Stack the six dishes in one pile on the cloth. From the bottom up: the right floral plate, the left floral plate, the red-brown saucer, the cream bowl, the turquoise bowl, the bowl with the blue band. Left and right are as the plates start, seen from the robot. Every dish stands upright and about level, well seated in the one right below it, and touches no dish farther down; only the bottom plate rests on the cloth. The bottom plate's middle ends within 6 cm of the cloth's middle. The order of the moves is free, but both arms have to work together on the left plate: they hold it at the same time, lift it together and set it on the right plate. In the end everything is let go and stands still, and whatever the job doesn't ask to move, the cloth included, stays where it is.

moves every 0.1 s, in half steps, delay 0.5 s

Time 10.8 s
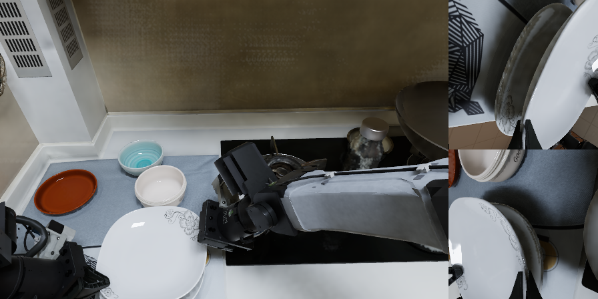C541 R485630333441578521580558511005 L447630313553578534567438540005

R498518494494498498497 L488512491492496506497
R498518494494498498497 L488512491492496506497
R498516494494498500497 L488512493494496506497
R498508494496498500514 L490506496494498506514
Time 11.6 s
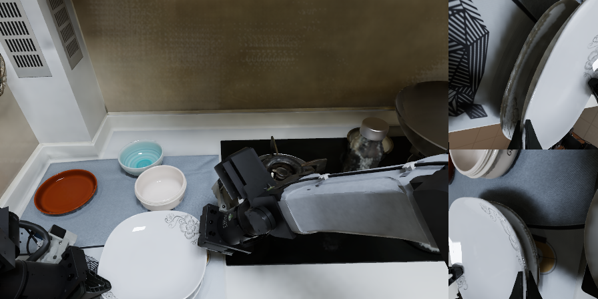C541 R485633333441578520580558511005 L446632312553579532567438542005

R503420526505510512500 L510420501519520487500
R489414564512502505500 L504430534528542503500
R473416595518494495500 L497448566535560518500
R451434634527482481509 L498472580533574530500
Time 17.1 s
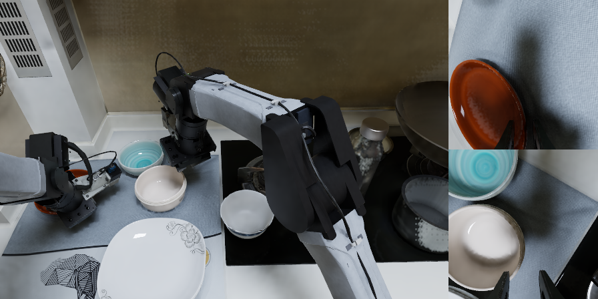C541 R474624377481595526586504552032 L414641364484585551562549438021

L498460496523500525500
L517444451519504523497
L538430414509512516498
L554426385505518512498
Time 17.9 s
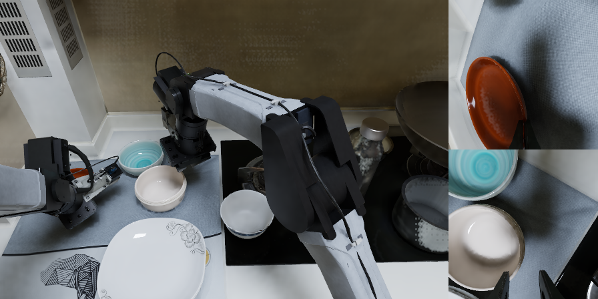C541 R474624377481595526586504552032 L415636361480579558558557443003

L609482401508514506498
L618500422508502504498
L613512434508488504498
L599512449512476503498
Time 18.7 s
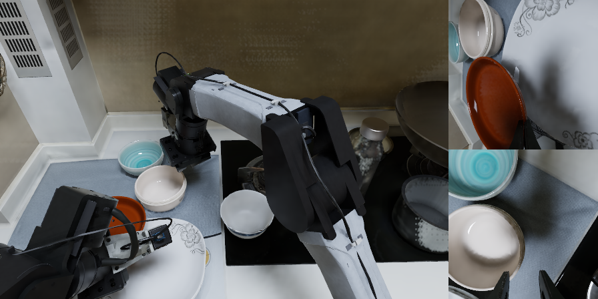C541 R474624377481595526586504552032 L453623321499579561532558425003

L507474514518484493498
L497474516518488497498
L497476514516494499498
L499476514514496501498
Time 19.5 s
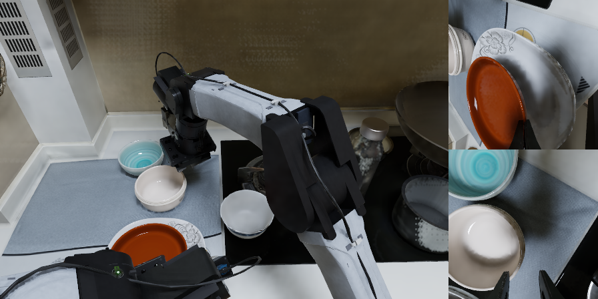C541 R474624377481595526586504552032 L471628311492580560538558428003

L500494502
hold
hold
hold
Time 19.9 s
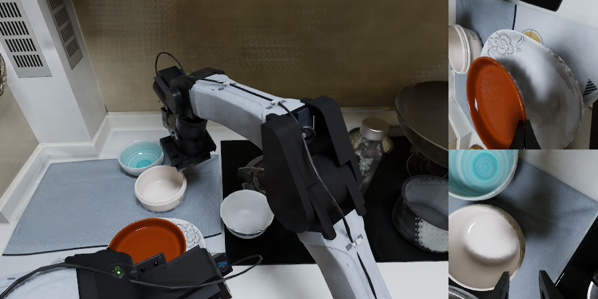C541 R474624377481595526586504552032 L471627312491577563539561431003

hold
hold
R496512506 L510518493504500500498
R490526509 L517536485508500498498
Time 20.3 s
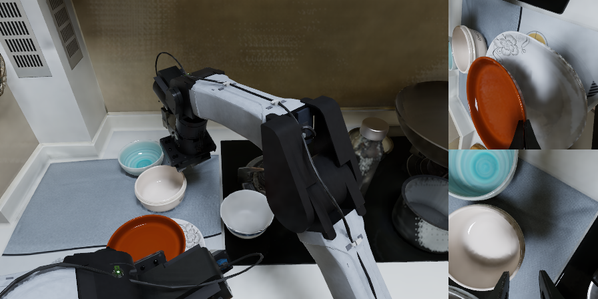C541 R474624377481595526586504552032 L471625313490575565539563433003

R485544515 L511558489508498500498
R481564521 L488576491504496506498
R483570517 L472574493499494512498
R485562515 L472562491497496512498
R489536511 L474544493497498510498
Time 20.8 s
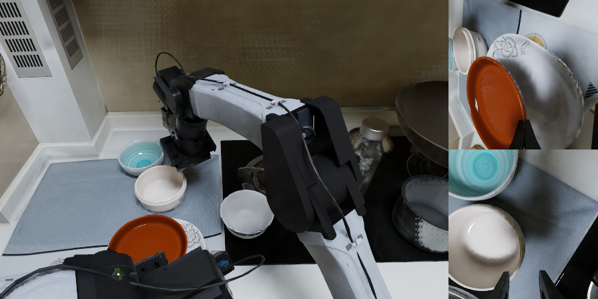C541 R474624377480595526586504552032 L473625313493574566539563433003

R490520507 L476532493497498510498
R490510507 L476526493497500510498
R492510508 L476524493497500510498
R492510508 L476524493497500510498
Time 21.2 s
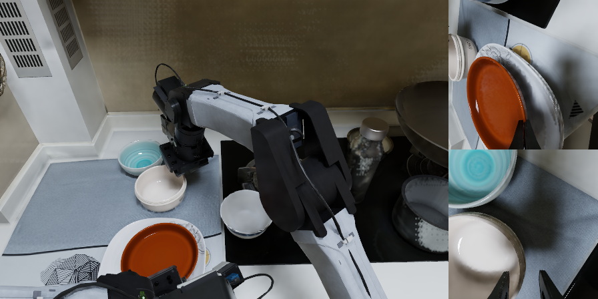C541 R473632379481595525586504552032 L476633312494572569542564436003

R492510508 L476524493497500510498
R494510506 L482518495498500508498
R494504504 L490510497
R494496504 L494504500
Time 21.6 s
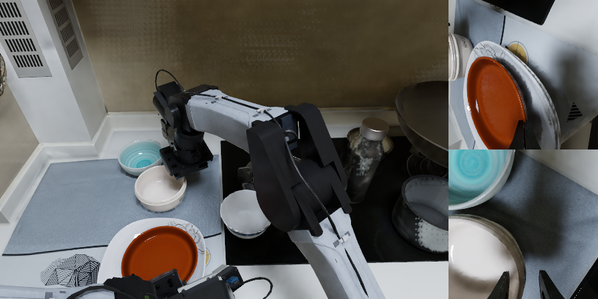C541 R472634380481595525586504552032 L476634312494572569542564436003

R494494504 L496504500
R494494504
R496496502
hold
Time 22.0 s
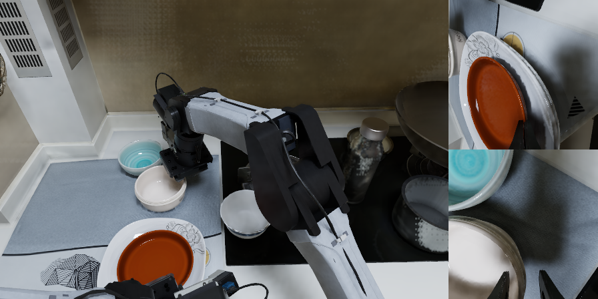C541 R472636380481595525586504552032 L474637311491573568540565435003

hold
hold
L498498500500500500514
L498494502500500500510
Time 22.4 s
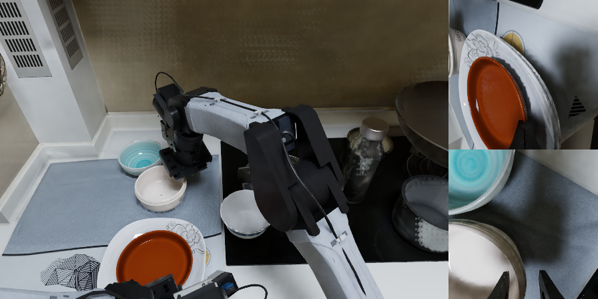C541 R472635380481595525586504552032 L473637311491573568540565436003

L504482492498500500506
L513472479494502498500
L523446471496500492500
L540424468499496482500
L499422486496478462507
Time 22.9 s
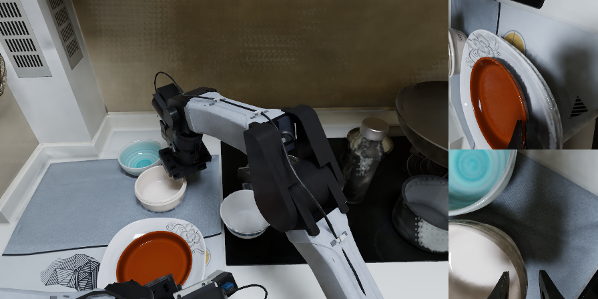C541 R471635380481595525585504552032 L473637312490571569539567437009

L446434503493462450507
L397450515487452445511
L377470514481454449508
L377488524474462455509
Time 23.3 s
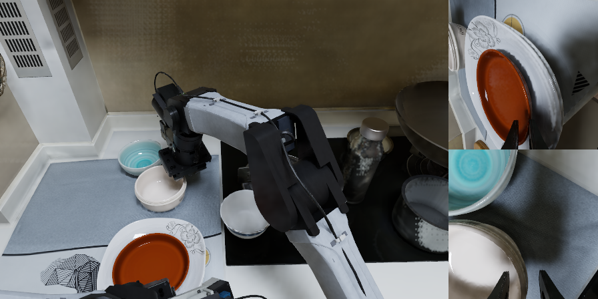C541 R471635380481595525585504552032 L469635309485572568531569434013

L390496535470472456506
L430504569468484452506
L469498603475492445500
L503490640487492441500
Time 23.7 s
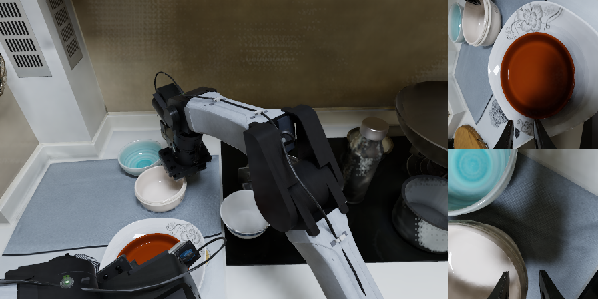C541 R471635380481595525585504552032 L461622310487574566556560444023

L514486655495482442500
R500500500500500498469 L518480663499476448500
R500500500500500498469 L512476669500468452500
R500500500500500500490 L509476673504466458500
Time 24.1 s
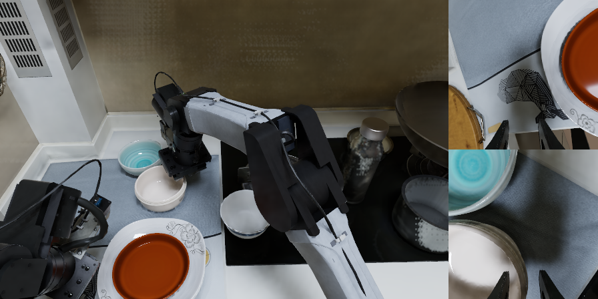C541 R471635380481595525585504552032 L432622319479586547588537471033

L507476671504468462500
R502484500 L510476667504474466500
R502466500 L510476667506478470500
R502430492 L510476655505482476500
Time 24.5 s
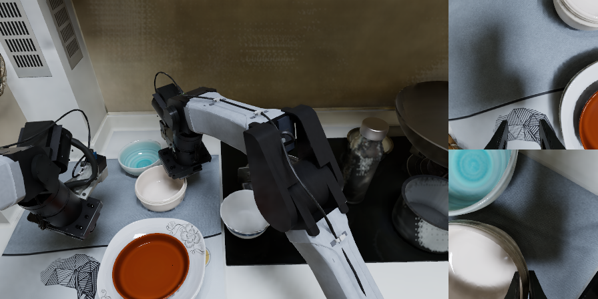C541 R471635380480595525585504552007 L429625342495594534597514478034

R499394488 L513476641505486478500
R496374460510500506497 L515478609507490480500
R495364432512500509497 L516478585509492482500
R504388388510500508497 L518478549507496484500
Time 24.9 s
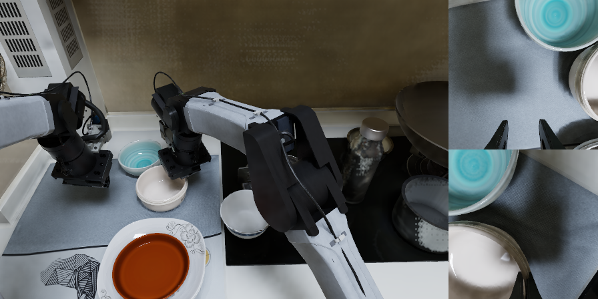C541 R471635380481595524585503552004 L428625369501595531600501493034

R509410366511502511497 L518478531507498486500
R515448359509504510497 L519480519505498488500
R523478357506506508497 L519482517505500488500
R526492373504508506497 L517486515505500488500
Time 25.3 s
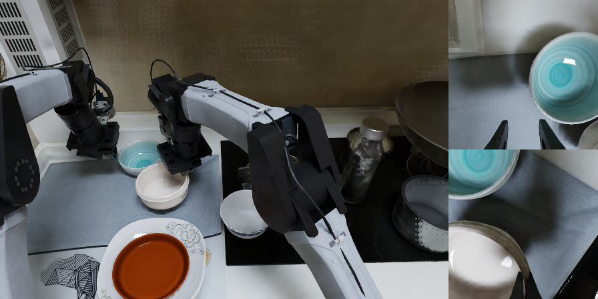C541 R473628375485597521585502552004 L427625389504595531600496500034

R526492387504508506497 L519486515505500488500
R518482421508508506497 L515488513504500490500
R515474443508508508497 L512492509504500492500
R511470475508508508497 L508496502
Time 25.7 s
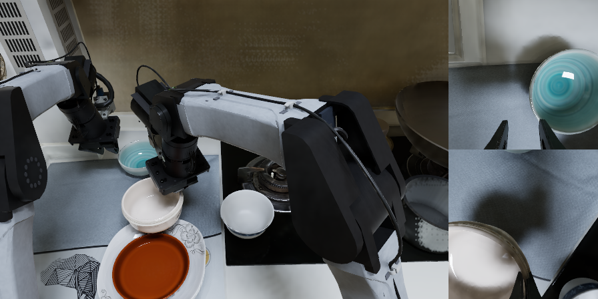C541 R473621353482596523584502555004 L427624392504595531600495502034

R510470491508508508497 L504498500
R508470498508506508497 L502500500
R508468498508504508497
R506466498508504508497
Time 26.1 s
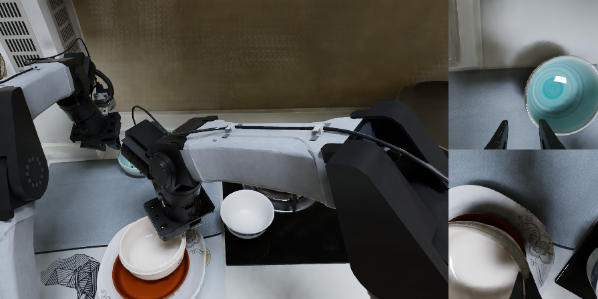C541 R475625336484596521583502555004 L428623394507594533600492502034

R506466498508504508497
R504470498506502506497
R502482498
R502496498
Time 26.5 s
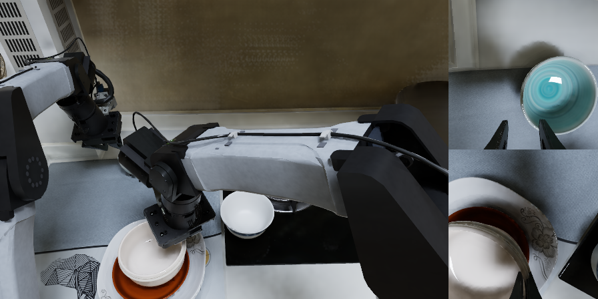C541 R476625333484596523585501553004 L429623394510594533599489502034

L500502496
L500502496
hold
hold
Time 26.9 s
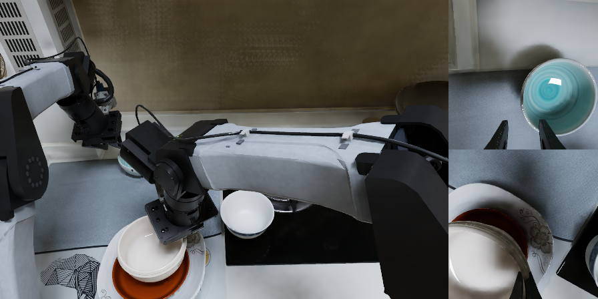C541 R476621333481595526585503552004 L429622395510594534599489502034

hold
hold
L498496500
R488516499492500500497 L500512506
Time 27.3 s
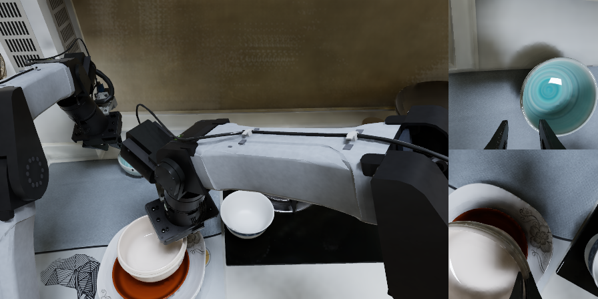C541 R477621333481595526585503552004 L429623394510594534599489502034

R478530499484500497497 L499526512
R478548499484500497497 L501546516
R476558501486500499497 L503566516
R480552503492500502497 L503578512492500500500
R488550499492500502497 L504578506488500499500
R496546494490500497497 L502556502490498499500
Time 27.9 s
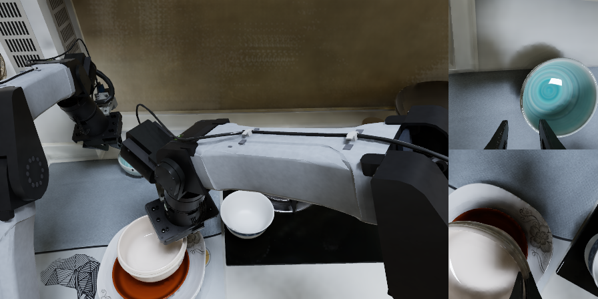C541 R477621333482595525585502552004 L429623395510593535599489502034

R500542492490500496497 L500536502494498502500
R500534494490500496497 L498522502
R498530494492500498497 L496520502
R498528496492500498497 L496520500
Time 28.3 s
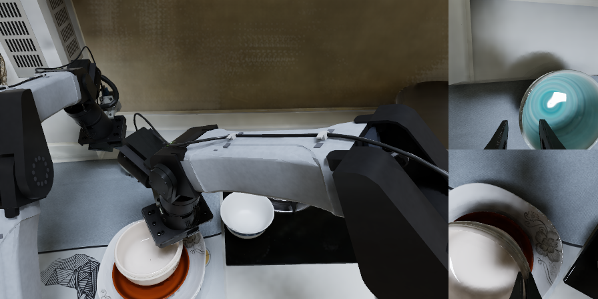C541 R474626333481595523585504552004 L430629398510593536599489501034

R498528494492500498497 L496520500
R498524496492500498497 L496518500
R500514498 L496512500
R498504500 L498504502
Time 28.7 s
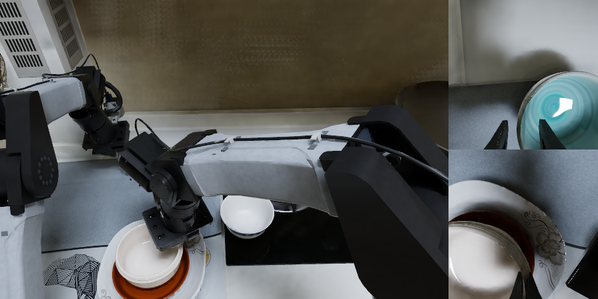C541 R474628333482596522585504552004 L430632399510593535599489501034

hold
hold
hold
hold
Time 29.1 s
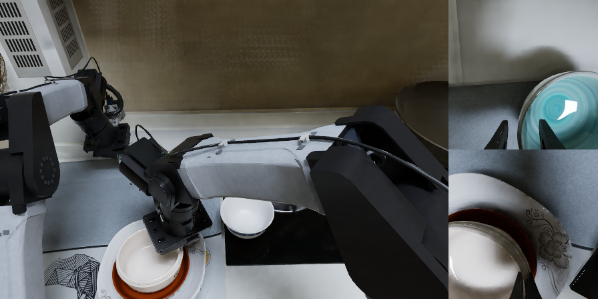C541 R474631332483597520585505552004 L430634398510594533599489502034

hold
L500496502
L500496502
L500496502
L500496502
R498502500500500500514 L500498502502500500466
R496500500500500500513 L500498502502500500466
R498482500502500500509 L500498502500500500490
R500460504
R502432506 L500480502
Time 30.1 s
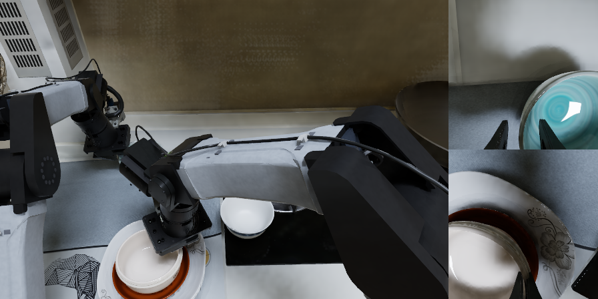C541 R474631332482597519585505552004 L430635398509594533599489502034

R504412508504502502500 L502460500
R547422520502522508505 L509438472502504498496
R591440531501540516505 L519422449506508498496
R636462537495558518508 L533410402508514498496
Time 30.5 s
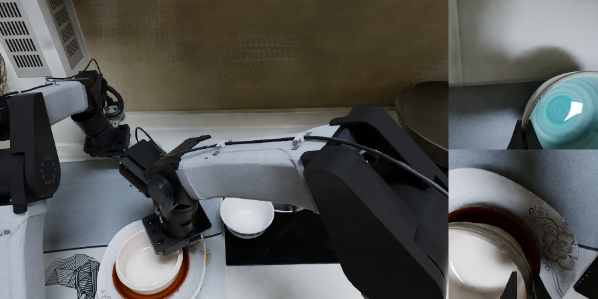C541 R474631332483597517585506552016 L430635398509594533599490502006

R656482534491566516506 L544394374510520499496
R655496528487568517507 L549392364514524499496
R651502522487568517505 L551406364514526497496
R635500519489560517506 L551422360510526497496
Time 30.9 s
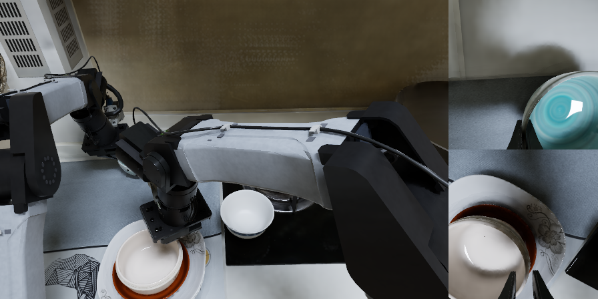C541 R476623333483597515587507548020 L430634396508595529599490503006

R619498514491554516500 L553432357506526494496
R588498506493540512500 L556440351506526494496
R564498501496528510500 L554444351506526492496
R534498492498514506500 L551468362506522492496
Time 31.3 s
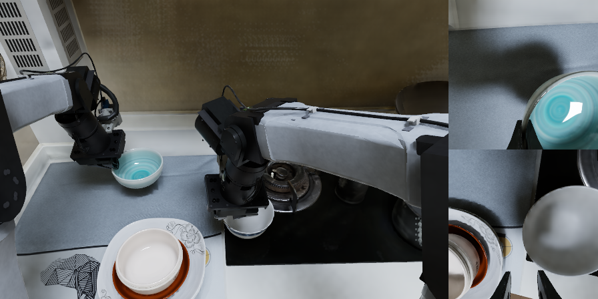C541 R502621340482597517598516512030 L435622375509595529600491496006

R517496487500506504500 L546490376506518492496
R507494484 L539510404502512494496
R507494486 L530518425500508494496
R509494486 L518512457500504494496
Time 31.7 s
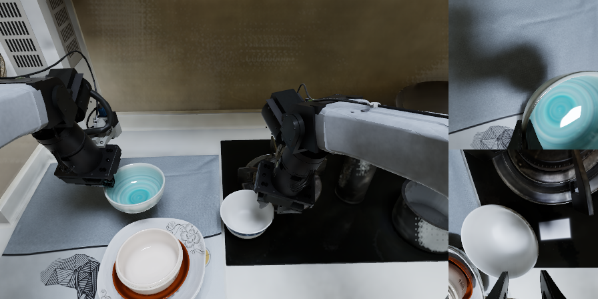C541 R520622345480596517596523482034 L442612352512595529599492486006

R511496487 L511506475500502494496
R508494490 L509500486500500494496
R506498494 L509500486500500494496
R504502498 L509500486502500494496
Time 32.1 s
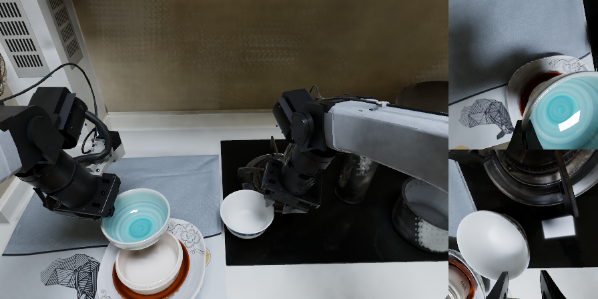C541 R522622346478596517594525478034 L448610334515594530597492477006

R504502498 L509500486502502494496
L509500488502502494496
L508498494
L506500496
